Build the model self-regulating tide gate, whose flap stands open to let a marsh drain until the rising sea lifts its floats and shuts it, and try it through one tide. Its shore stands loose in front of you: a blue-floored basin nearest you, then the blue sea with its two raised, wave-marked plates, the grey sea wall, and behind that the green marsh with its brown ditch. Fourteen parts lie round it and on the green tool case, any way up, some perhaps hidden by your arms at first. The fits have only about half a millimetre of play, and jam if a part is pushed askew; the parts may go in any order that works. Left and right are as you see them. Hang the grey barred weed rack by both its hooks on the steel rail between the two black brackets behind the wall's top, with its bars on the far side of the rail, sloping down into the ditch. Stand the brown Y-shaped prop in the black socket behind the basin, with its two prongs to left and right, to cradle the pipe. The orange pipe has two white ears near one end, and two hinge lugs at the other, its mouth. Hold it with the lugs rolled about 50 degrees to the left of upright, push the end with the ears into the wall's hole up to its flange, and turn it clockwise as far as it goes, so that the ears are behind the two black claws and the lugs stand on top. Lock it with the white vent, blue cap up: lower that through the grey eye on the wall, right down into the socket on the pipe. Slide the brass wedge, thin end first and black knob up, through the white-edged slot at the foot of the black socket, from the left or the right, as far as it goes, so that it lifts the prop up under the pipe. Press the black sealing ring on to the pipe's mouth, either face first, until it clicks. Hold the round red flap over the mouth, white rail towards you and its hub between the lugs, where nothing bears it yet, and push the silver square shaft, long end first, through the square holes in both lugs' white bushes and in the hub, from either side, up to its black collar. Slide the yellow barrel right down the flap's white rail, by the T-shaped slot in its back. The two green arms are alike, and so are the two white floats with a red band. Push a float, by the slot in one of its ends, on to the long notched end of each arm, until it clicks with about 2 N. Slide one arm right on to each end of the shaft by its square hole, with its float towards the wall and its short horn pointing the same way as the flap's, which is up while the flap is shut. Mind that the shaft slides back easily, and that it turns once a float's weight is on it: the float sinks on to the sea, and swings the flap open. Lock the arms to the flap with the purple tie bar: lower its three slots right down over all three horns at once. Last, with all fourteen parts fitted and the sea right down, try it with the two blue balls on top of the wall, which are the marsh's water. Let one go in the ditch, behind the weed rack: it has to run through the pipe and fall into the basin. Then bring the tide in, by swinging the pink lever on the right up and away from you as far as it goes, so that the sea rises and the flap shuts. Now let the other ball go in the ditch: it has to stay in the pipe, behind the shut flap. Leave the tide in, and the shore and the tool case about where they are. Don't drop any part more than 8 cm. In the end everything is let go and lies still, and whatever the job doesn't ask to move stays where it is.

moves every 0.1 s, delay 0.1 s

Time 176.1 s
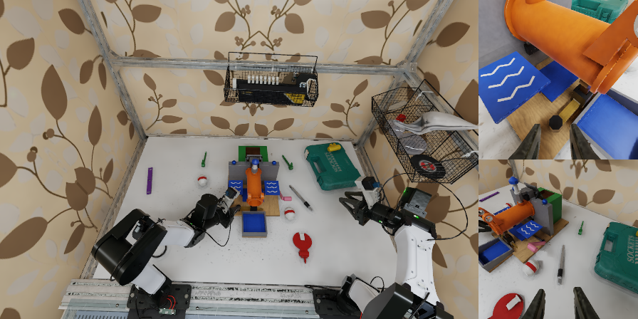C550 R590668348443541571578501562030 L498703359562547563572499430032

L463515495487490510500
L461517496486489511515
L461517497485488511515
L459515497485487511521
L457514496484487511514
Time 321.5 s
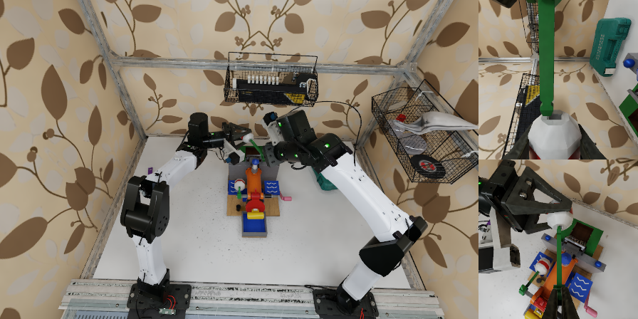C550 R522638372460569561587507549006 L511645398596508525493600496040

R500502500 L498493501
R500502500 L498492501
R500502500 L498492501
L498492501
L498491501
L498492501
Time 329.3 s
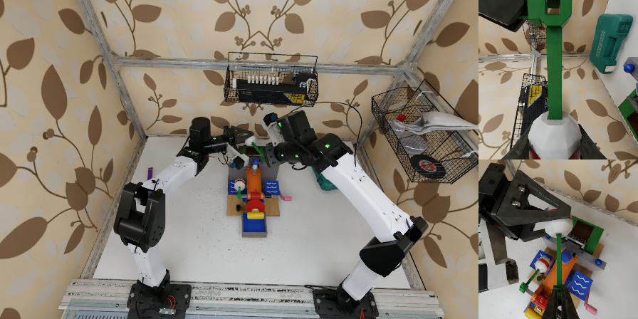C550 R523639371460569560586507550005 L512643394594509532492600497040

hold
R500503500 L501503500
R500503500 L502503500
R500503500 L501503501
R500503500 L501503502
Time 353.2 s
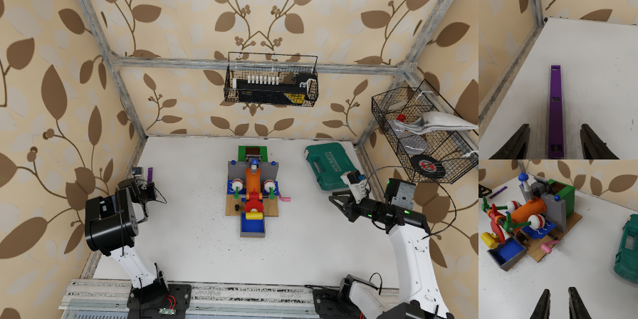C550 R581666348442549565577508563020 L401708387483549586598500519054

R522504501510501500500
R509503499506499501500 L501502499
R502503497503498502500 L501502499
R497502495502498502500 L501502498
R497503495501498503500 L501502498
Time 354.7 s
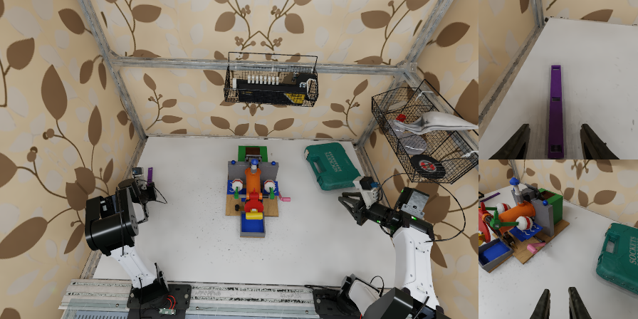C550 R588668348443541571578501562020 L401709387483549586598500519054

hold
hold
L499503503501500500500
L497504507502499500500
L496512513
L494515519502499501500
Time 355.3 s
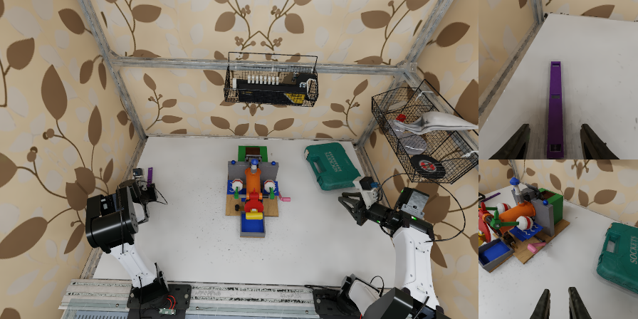C550 R588668348443541571578501562020 L401712387484550585598500519054

L493511525503499501500
L491504529504499502500
L492499523504499502500
L494501515
L496501507
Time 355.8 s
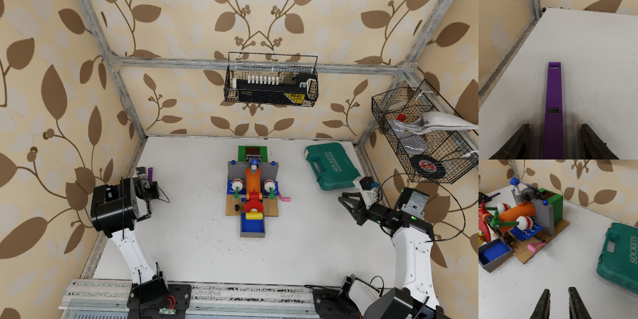C550 R588668348443541571578501562020 L400718395483549586598500519054

L497501505
L498501503
L498501503
L498501503
L498501503
L498501502
L499502501
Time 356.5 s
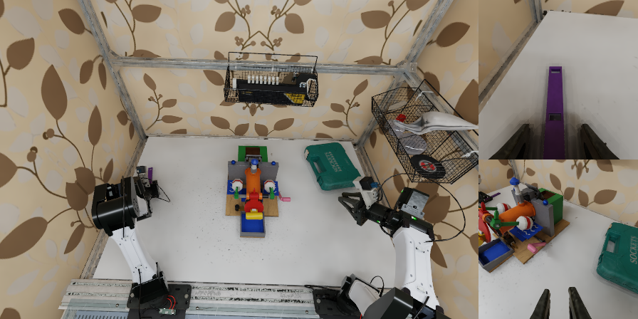C550 R588668348443541571578501562020 L400718396482548586598500520054

L499502500
hold
hold
L500502499
hold
hold
L500502499
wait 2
L500501499499500499460
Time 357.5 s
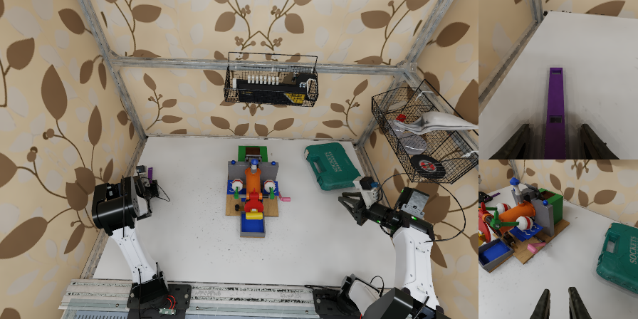C550 R588667348443541571578501562020 L399718397482548586598501520054

L500501499499500499460
L500501499499500500464
L500501498500501500482
L500501499500501500482
L501501499500501500482
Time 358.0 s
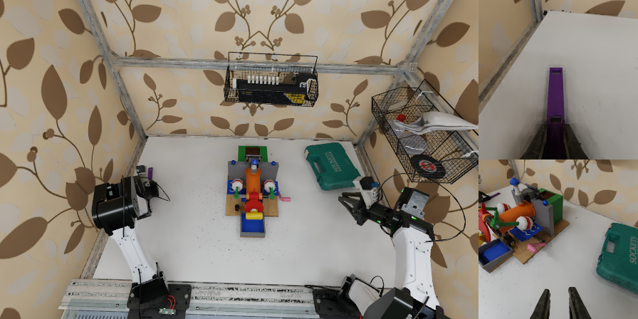C550 R588667348443541571578501562020 L399718397483548586598500520019

L502501499
L501501499
hold
L502501499
L502501499
L502501499
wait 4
L500500498499499499490
L498499497
L500493497497500499490
L503487497497500498490
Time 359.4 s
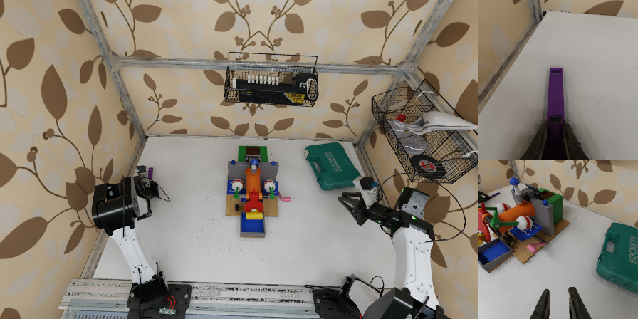C550 R588667348443541571578501562020 L400718397483548586598501519019

L507479496496502498490
L510472496495503498490
L520460495495507498490
L529448495496511499490
L544437495497518499490
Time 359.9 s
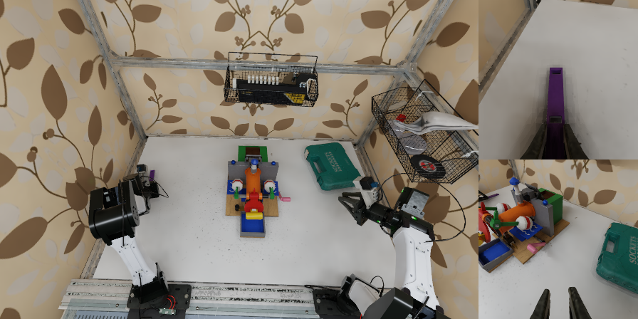C550 R588667348443541571578501562020 L404714392488557581599498516019

L554432494498523499490
L563436490497526499490
L568443485496529498490
L572451479495531497490
L572455476495532496490
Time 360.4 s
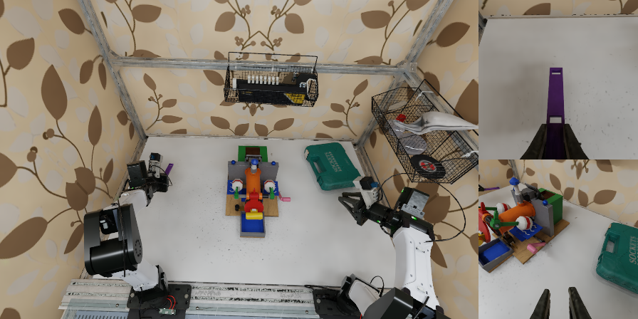C550 R588667348443541571578501562020 L426694388514563577599496485019

L570455474496532495490
L569453475497532495490
L561454477499529495490
L555456479501527495490
L545461482501523495490
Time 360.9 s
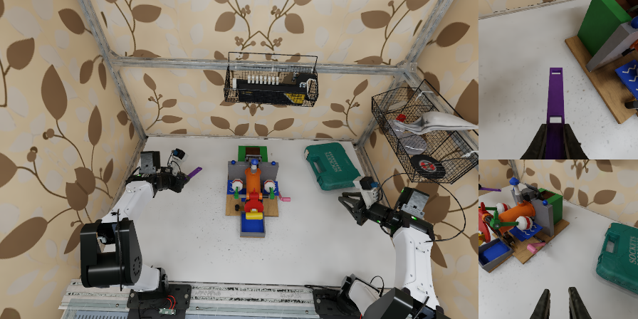C550 R588667348443541571578501562020 L452684379546568557585486449019

L539462484502520495490
L535464487503518494490
L534467488502518494490
L535469488502518494490
L536469489501519493490
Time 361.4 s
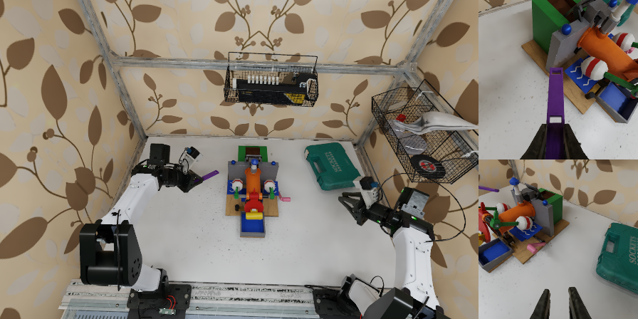C550 R588667348443541571578501562020 L466676372562567541569479430019

L539468488501520492490
L540467488501520491490
L543467487500522490490
L544467486500523490490
L547468488500523489490
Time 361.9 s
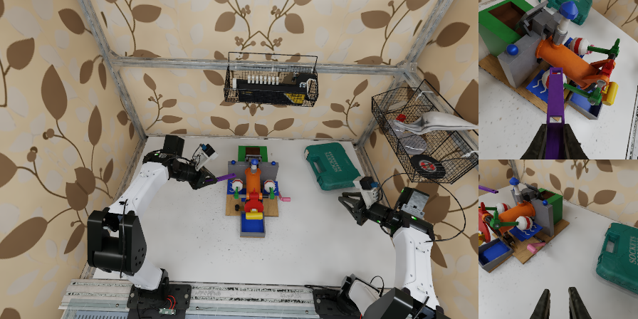C550 R588667348443541571578501562020 L481670368575563520547471417019

L548470487499524488490
L549474489499523487490
L549477490499523486490
L544482491499520487490
L541485493499517487490
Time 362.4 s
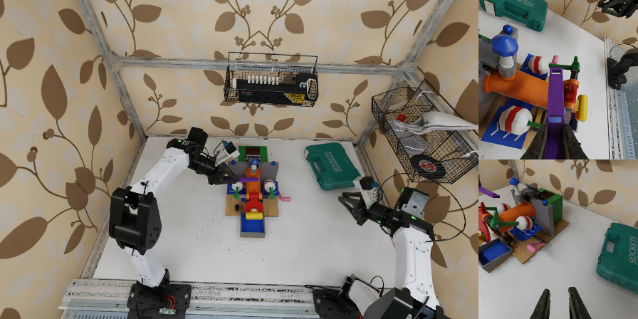C550 R588667348443541571578501562020 L500667366584555493518461409019

L531488494500513489490
L524490494501510491490
L516491495502507492490
L512491495503505493490
L508489496503504494490
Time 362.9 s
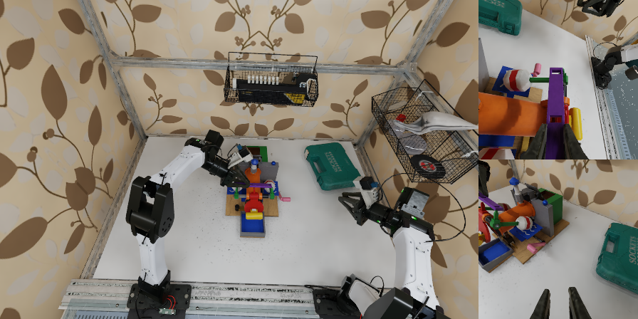C550 R588667348443541571578501562020 L510671363585548479503457410019

L506491496503503495490
L505490497502502495490
L505490497502502495490
L504490498502502496490
L504490498502502497490
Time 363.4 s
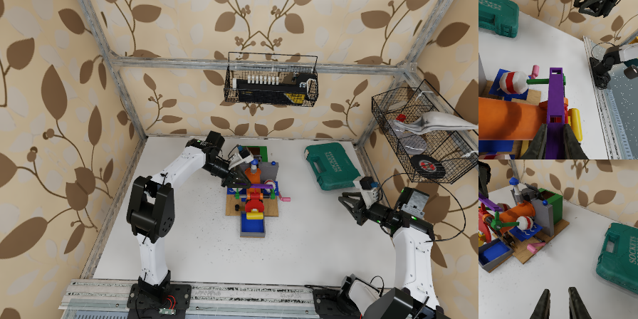C550 R588667348443541571578501562020 L511671363586547478500457410019

L504489498502501497490
L504489498501501497490
L504490498501501497490
L504490498501501497490
L503490498501501497490
L502491499
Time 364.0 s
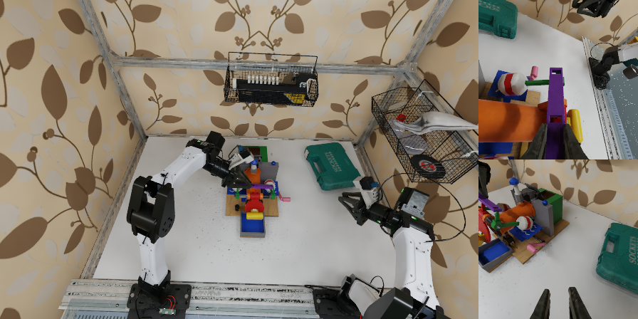C550 R588667348443541571578501562020 L511671362586546478499457410019

L502492500
L500494501
L498496503
L497498503
L497499502
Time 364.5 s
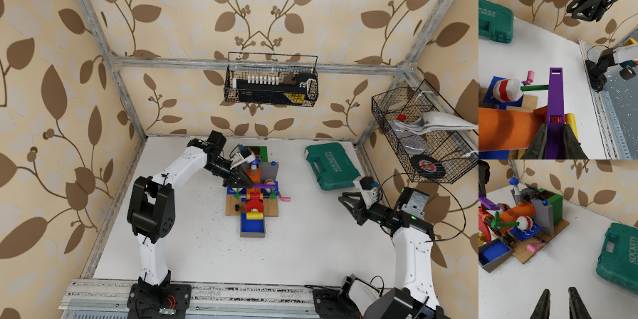C550 R588667348443541571578501562020 L513669362587544476496458410019

L498499501
hold
L500500501
L501500502501498501490
L501502502500497500490
L501504501500496501490
L500508499498497501490
L500510498498498502490
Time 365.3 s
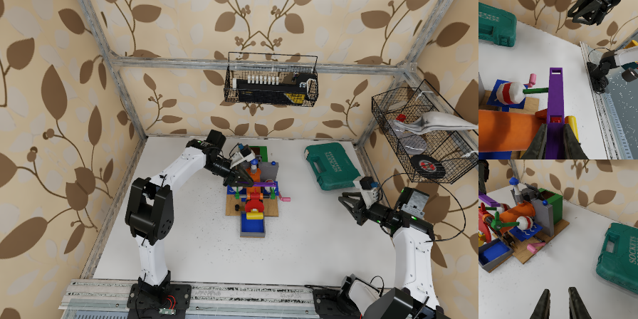C550 R588667348443541571578501562020 L513668362588543479498459409019

L500510499498498502490
L499509499498498502490
L499508499
L499507499
L499507498
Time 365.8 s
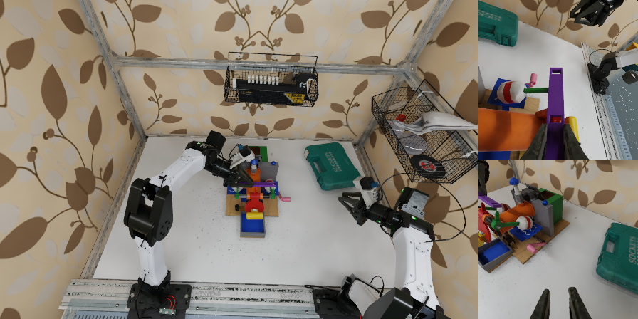C550 R588667348443541571578501562020 L513668362588542480499458409019

L499507499
L500504499
L500502500
hold
hold
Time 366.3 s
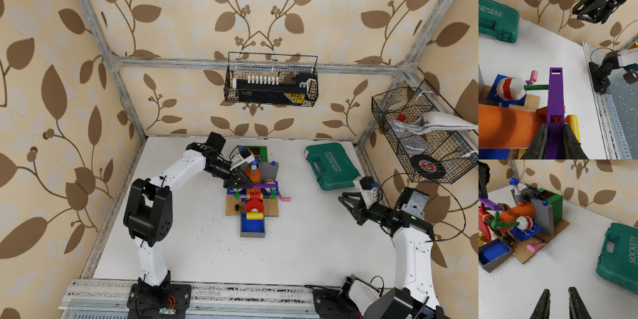C550 R588667348443541571578501562020 L513670362588544480501457410019

hold
L501500498
L502500497500501500490
L502500498
hold
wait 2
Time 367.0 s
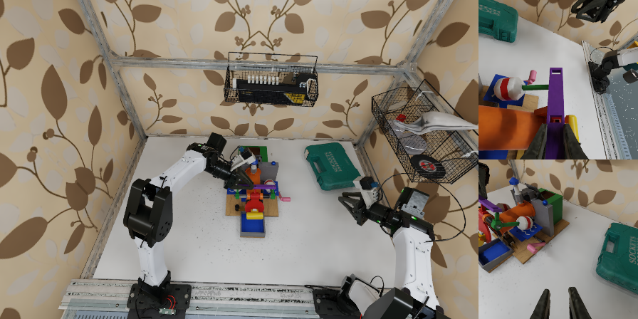C550 R588667348443541571578501562020 L513670361587544479500457410019

L500500501
L501501500
L501502500
L501504499501500500490
L501506498
L500508497
L500507497
L500506498
L501506497
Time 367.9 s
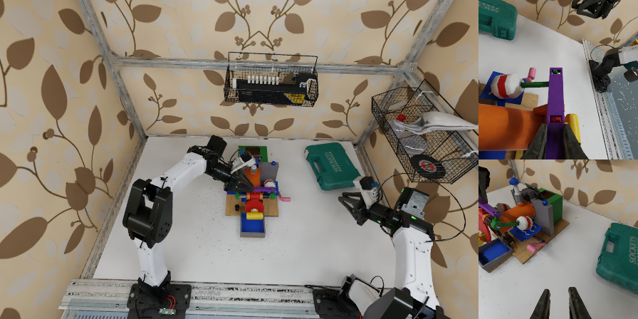C550 R588667348443541571578501562020 L513673360587544479500457409019

L501507497
L501507497
L500507497
L500505498
L500504498
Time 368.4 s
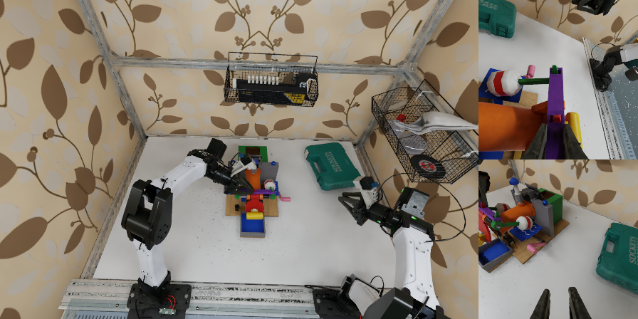C550 R588667348443541571578501562020 L513675359587544480500458409019

L500503499
L500503499
L500503498
L500503498
L500503498
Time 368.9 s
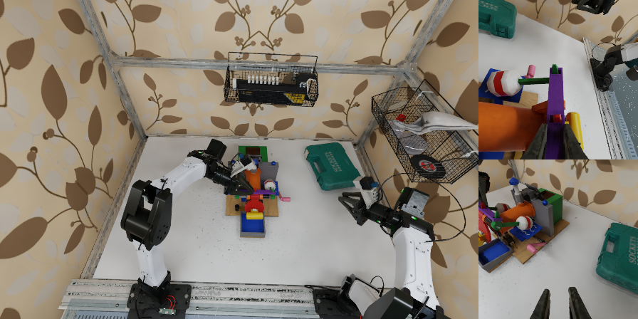C550 R588667348443541571578501562020 L513675359588544480500459409019

L500502499
L500502499
L500502499
L500502499
L500502499
L500502499
L500502499
L500502499
L500502499
L500502499
L500502499499500501514
L500501499499500501506
L499501501500500500514
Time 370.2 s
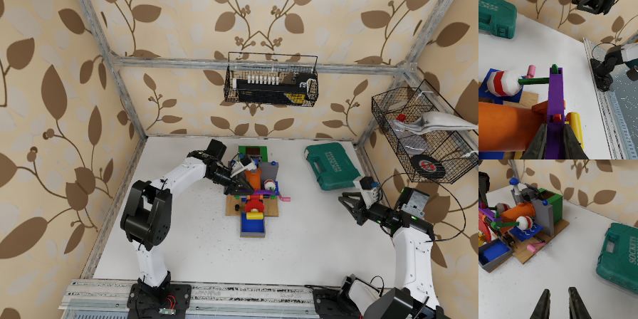C550 R588667348443541571578501562020 L514676358587544480500458409023

L497499504501499499507
L495497505501499499505
L494496504
L492493505
L488491506
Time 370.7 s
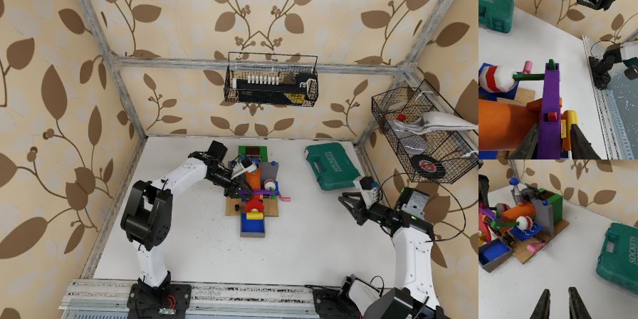C550 R588667348443541571578501562020 L513677357586545478501456410033

L485489508503500498500
L484486509503500497500
L485484509504501497500
L486484508504501497500
L485484509502500498500
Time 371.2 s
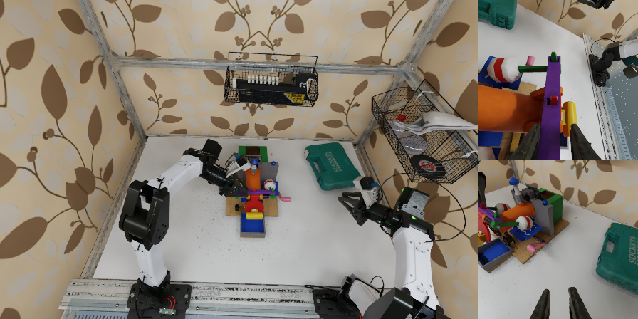C550 R588667348443541571578501562020 L508675358586547479502456410033

L484484510501498500500
L485483513500495505500
L485483515500493510500
L487485517500490516509
L486487518500487520509
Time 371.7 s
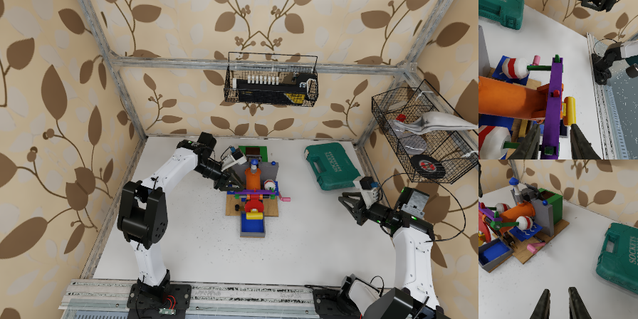C550 R588667348443541571578501562020 L504669361584552483508457410035

L484492522500481524505
L481495526501477526500
L479496535504471528500
L477494543507466529500
L475494554511460527500
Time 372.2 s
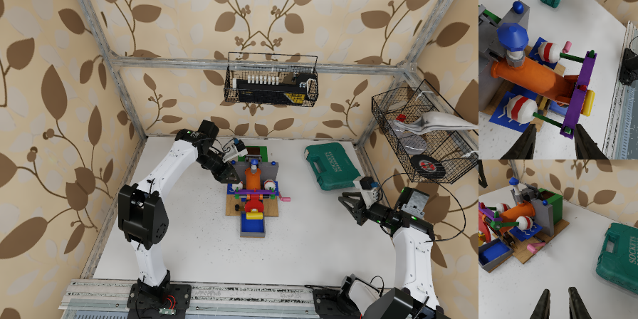C550 R588667348443541571578501562020 L499667368565576501540466415042

L475497562514455524500
L479505563515458519500
L485509563515462514500
L491510552513472509500
L495507541511481505500
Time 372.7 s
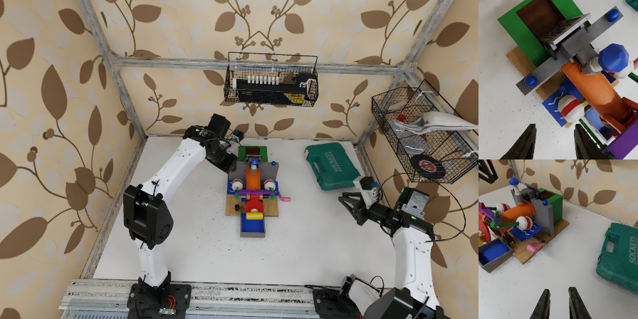C550 R588667348443541571578501562020 L494670383533589532578493438042

L497499530509488501500
L498496523507493499500
L499497519505495499500
L500498517505497499500
L501498516505497499500
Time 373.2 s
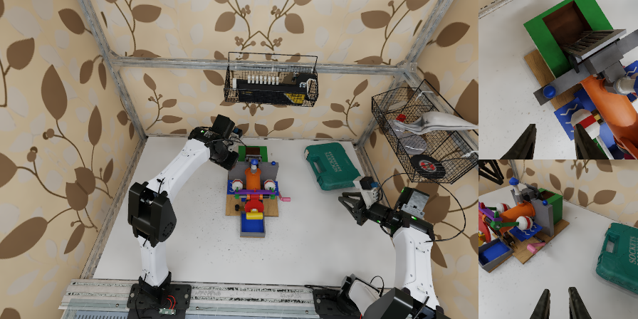C550 R588667348443541571578501562020 L493671388526588539585499447042

L501497515505498499500
L501497513504498499500
L501497509503499499500
L501496506
L500496503
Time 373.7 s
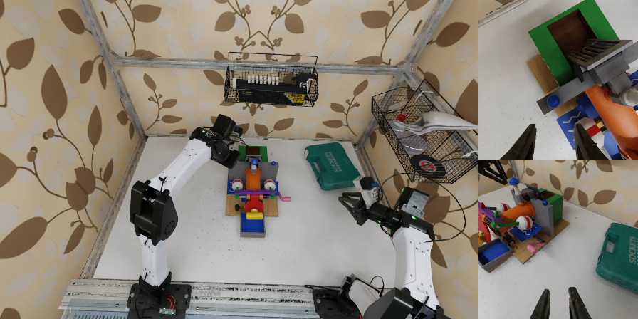C550 R588667348443541571578501562020 L494672391526587543585500448042

L500497501
hold
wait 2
L500503504500499500500
L499506509501499499500
L500514513
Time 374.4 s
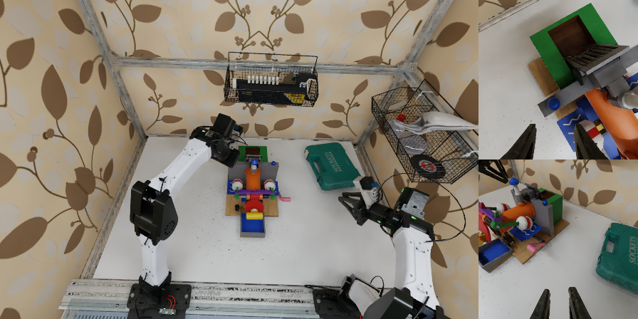C550 R588667348443541571578501562020 L494671392526586544585501448042

L501522514500498500500
L503526511
L504529507497500501500
L503524503
L502520501
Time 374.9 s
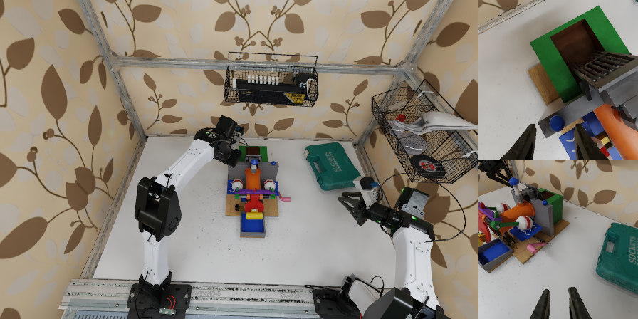C550 R588667348443541571578501562020 L496676397526585545586501449042

L501514499
L500512498
L500510498
L499511497
L499511496
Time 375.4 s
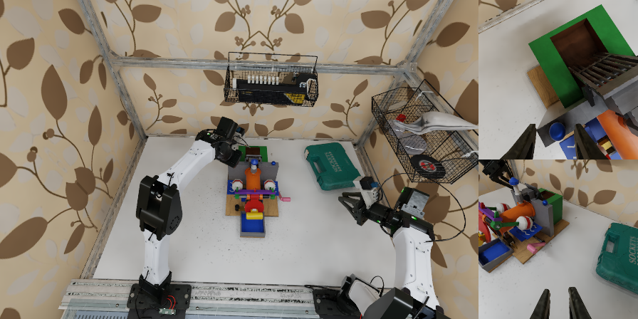C550 R588667348443541571578501562020 L496678398526585546586501449042

L499511496497500501500
L499509496
L500506498
L500503498
L500502499
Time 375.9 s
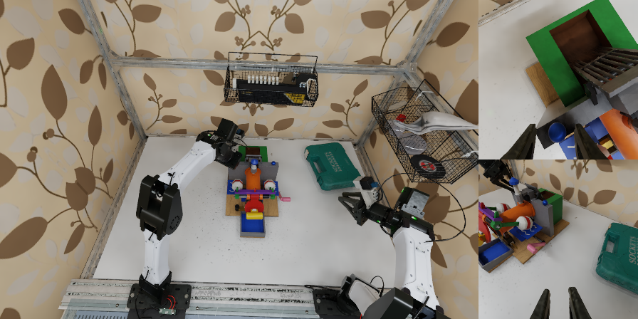C550 R588667348443541571578501562020 L496680397526586544586501449042

hold
hold
L500501499500500500460
L500501499500500500460
L499500500500500500481
L499500500500500501484
